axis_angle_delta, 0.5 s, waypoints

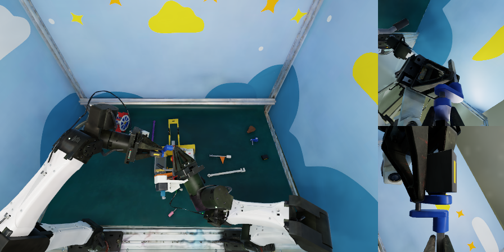R 206 -26 364, 77 46 44, -22 -46 86, 8. L 198 33 376, -9 -95 -31, 53 -30 79, 16. Camera -99 -61 871, 63 -1 -78, -1 -100 0

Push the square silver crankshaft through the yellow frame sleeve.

right position: -0.4 -0.4 -0.2; rotation: -0.30 -0.10 -0.95 0.6; gripper: 2.3
left position: 0.0 0.0 0.0; rotation: -0.27 0.96 0.04 0.3; gripper: 0.5
